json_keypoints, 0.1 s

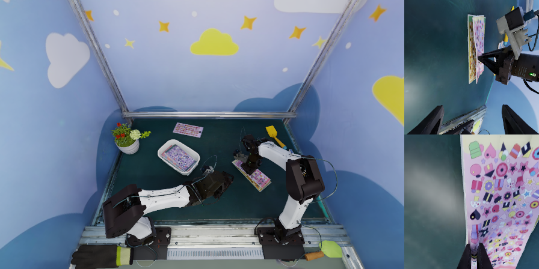R 303 -202 49, -3 -1 -100, 66 -76 -2, 9. L 205 -67 132, 47 -66 -59, 33 -48 81, 70. Camera -123 65 893, 64 -1 -77, 0 -100 1
{"right": {"points": [306.3, -201.1, 168.9, 293.2, -191.0, 49.2, 311.9, -212.5, 48.7]}, "left": {"points": [148.9, 12.5, 201.8, 220.3, -88.4, 168.0, 190.2, -45.1, 95.1]}}

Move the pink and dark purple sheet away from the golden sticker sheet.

{"right": {"points": [307.4, -201.4, 171.2, 298.1, -194.2, 51.3, 312.1, -210.3, 51.1]}, "left": {"points": [148.9, 12.6, 201.7, 220.4, -88.2, 167.7, 190.2, -45.0, 94.9]}}
